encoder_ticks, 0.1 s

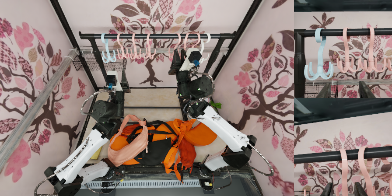R joints 45 88 101 24 32 -17, 351 -84 637, 85 9 51, 16 -98 -9, 26. L joints -40 63 71 26 -33 21, 299 178 581, 88 -2 48, -1 -100 -1, 39. Camera -116 62 906, 63 -1 -78, -2 -100 0
2562,3045,3194,2323,2411,1857,26,1598,2767,2861,2342,1677,2292,39

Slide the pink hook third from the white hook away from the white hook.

2562,3045,3194,2323,2411,1857,26,1598,2767,2861,2343,1677,2292,40
